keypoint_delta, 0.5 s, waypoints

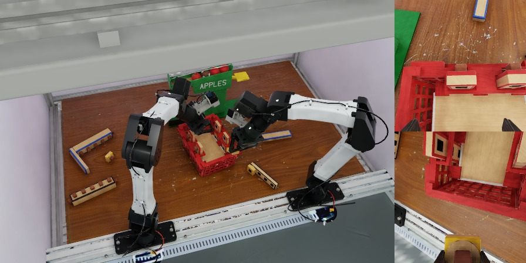R 142 988 818, -45 89 0, 77 39 50, 30. L 48 1016 964, 64 72 28, 42 -2 -91, 71. Camera 1164, 1 74 67, 100 -1 0

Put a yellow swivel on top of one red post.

R524513534522506480479485433 L500495495502500504496494511
